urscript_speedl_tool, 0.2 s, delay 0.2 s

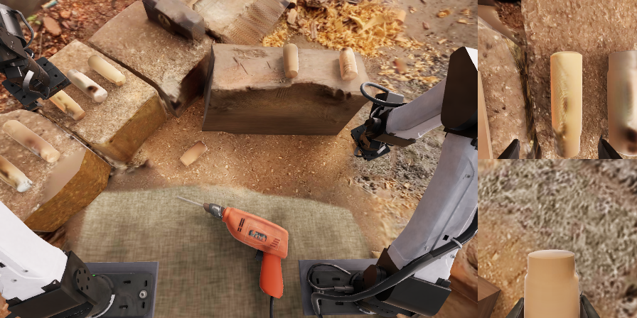R 403 714 323, 32 92 25, 40 10 -91, 42. L -460 533 373, -31 92 26, 67 1 75, 62. Camera 768, 1 93 36, 100 -2 0

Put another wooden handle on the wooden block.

speedl(in_tool([0.040, -0.087, -0.258, 0.21, -0.14, -0.85]), a=5) # right
rq_move(189) # right
speedl(in_tool([-0.198, 0.110, -0.029, -0.34, -0.22, 1.21]), a=5) # left
rq_move(84) # left
